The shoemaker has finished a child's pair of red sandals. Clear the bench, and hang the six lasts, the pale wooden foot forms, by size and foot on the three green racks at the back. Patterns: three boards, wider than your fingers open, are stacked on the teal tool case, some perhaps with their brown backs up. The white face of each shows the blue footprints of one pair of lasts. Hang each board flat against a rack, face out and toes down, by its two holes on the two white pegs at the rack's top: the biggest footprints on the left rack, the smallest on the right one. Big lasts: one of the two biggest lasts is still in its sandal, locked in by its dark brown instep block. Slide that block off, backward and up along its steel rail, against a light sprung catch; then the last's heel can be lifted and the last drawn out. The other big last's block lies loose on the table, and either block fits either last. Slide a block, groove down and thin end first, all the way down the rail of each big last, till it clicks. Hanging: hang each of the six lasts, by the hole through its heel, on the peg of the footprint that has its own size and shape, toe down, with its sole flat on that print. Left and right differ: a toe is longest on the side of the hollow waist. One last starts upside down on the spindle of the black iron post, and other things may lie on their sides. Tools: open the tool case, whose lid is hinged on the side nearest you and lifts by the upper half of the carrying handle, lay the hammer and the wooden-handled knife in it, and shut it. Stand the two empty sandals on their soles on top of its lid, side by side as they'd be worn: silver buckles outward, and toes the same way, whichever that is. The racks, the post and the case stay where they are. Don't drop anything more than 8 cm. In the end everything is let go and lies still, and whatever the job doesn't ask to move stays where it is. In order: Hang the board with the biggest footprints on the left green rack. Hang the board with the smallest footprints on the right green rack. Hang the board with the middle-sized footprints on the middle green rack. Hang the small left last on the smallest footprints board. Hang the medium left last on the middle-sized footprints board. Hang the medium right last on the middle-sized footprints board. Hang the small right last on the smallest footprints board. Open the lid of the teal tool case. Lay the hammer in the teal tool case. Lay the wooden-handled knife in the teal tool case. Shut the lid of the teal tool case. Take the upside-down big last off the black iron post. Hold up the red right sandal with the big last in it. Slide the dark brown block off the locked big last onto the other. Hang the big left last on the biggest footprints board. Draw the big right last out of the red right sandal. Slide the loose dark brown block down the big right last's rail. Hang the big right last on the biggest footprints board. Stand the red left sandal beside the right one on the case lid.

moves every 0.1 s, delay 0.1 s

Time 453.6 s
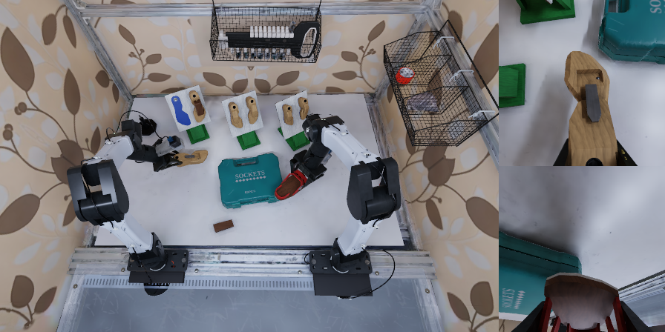C563 R537713344471593477562499421061 L426718370565573520525505403034

L494529491494513494490
L501518488495511495490
L505516485495508495490
L507514482494505495490
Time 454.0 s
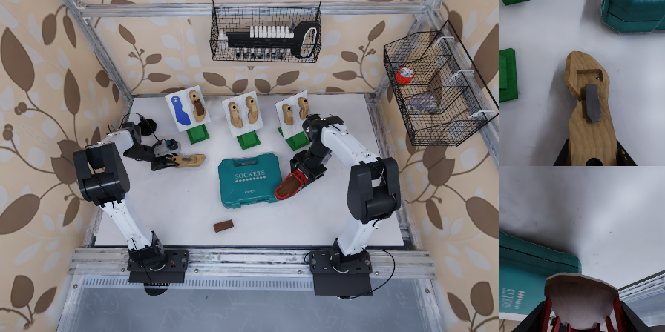C563 R537713344471593477562499421061 L422726372567573514514505401034

L508514482494503494490
L508515483494501494490
L508515483493500494490
L509514482492500494490
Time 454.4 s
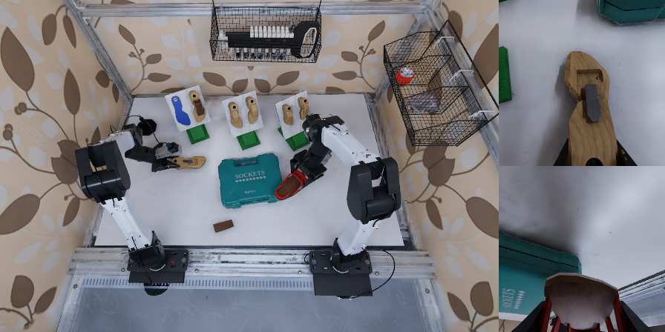C563 R537713344471593477562499421061 L422730372567573513512507401034

L509513482492500494490
L510509483493500495490
L512506483493500495490
L511505483493500495490
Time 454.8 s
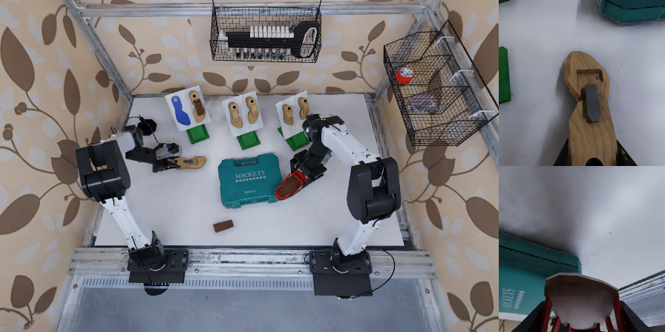C563 R537713344471593477562499421061 L423730373569571514512508401034

L510505482492500496490
L509505482492500496490
L509505482492500496490
L509505482492500496490
L508505482492500496490
